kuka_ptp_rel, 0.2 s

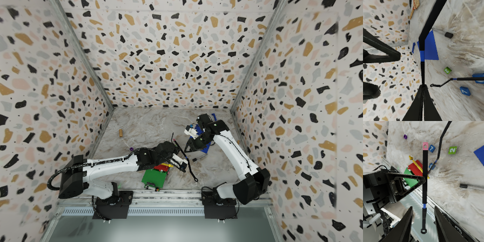R joints 24 79 80 -80 -34 0, 195 -114 231, -8 57 -82, 42 -72 -54, 40. L joints -66 83 58 -10 -17 82, 222 -63 194, 60 -59 -55, -34 43 -83, 4. Camera -133 -52 872, 64 -3 -76, 0 -100 4

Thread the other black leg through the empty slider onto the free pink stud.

R: PTP_REL {A1 -0.06, A2 0.21, A3 0.07, A4 -0.02, A5 -0.23, A6 -0.19}
R: GRIP(41.0)
L: GRIP(0.0)
